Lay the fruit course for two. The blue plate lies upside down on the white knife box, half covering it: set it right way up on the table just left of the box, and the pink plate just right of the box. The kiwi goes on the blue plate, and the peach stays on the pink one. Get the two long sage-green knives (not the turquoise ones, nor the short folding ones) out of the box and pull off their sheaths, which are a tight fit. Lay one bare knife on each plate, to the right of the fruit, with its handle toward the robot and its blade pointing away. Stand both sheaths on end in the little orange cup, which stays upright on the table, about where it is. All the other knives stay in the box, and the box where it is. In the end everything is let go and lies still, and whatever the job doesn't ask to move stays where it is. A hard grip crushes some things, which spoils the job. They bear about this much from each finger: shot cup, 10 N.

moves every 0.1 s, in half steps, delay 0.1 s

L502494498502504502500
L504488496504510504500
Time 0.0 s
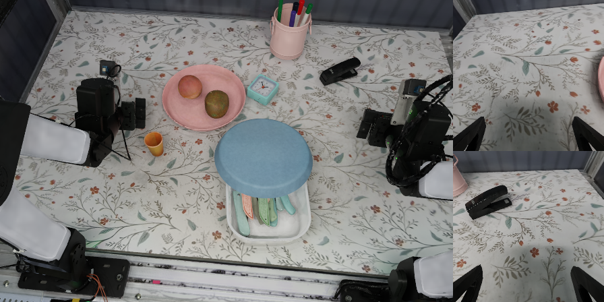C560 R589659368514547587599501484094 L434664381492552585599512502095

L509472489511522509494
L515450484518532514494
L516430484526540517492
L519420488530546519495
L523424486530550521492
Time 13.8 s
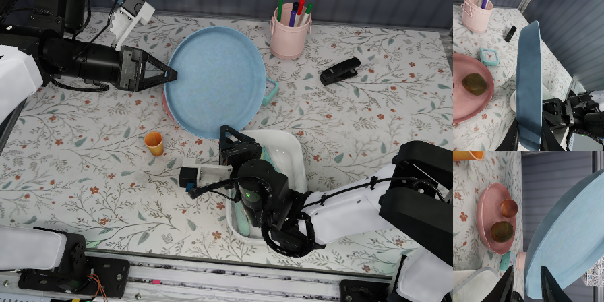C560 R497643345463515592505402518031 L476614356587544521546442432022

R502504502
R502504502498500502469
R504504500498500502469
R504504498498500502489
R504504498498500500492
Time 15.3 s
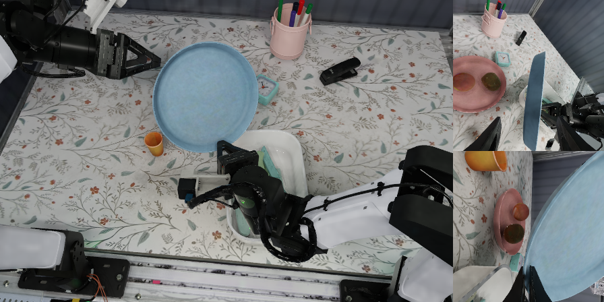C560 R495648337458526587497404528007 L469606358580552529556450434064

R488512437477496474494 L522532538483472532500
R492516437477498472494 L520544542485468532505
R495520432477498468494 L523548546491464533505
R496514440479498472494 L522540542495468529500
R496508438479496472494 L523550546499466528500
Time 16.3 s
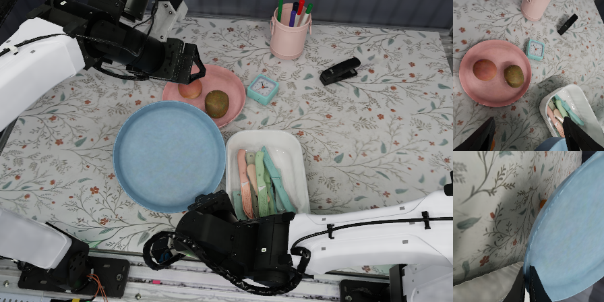C560 R486653312461561569467421551007 L481625367546578542587471459076

R506520461483494474494 L515570531502472520500
R507518467481492474494 L515568533504472520500
R509516469481490474494 L517570532506470519500
R505514467479488474494 L525588532504468524500
R505510473484490478494 L518578522502474520500
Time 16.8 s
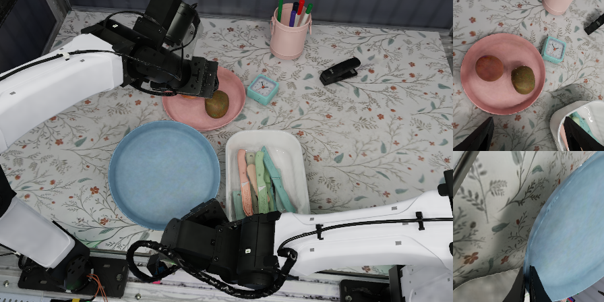C560 R485657306466573559455432558007 L487639370530583547594482471076

R510510479484490478494 L512570523502474520505
R513508485484490480494 L508556523504476518505
R511506487486490479494 L514554521506478518500
R509504489488490481494 L514550519504480516500
R511504493490492481494 L512538519505482514500
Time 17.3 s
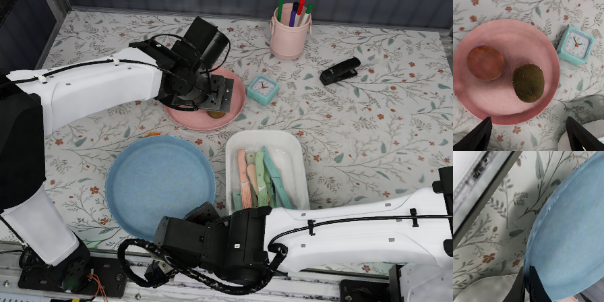C560 R485659303469581549447442562007 L489652372516586549598492481081

R512502495492492483494 L510526519507484511500
R512502497494492484494 L512518519507486509500
R510500499497492486494 L512516515507488507500
R510498499497492486494 L512516515505490508500
R508496499497494486494 L509518513505490510500
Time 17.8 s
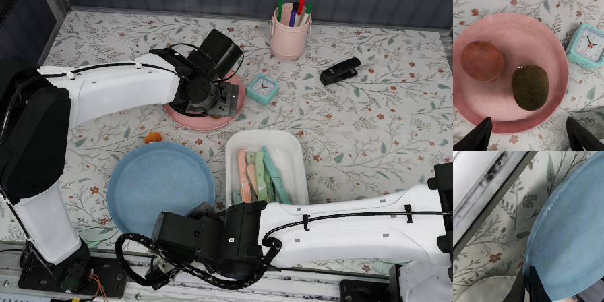C560 R485660302471585544443448564007 L490656373510586551599496487081

R508496499497494486494 L511520513503490510500
R508496499497494488494 L509516509503492508500
R510498501499494488494 L507510507503494506500
R510496501501496490494 L503506506503494506500
R510496501501496490494 L505506506503496506500
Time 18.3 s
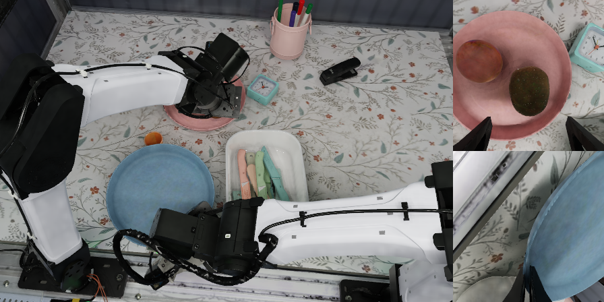C560 R486660302473587542441451564007 L491658374507586551599498490081

R508496501501496492494 L505506506503496506500
R506498501501498494494 L505506506503496506500
R506500501 L502506504503498506500
L500504500
hold
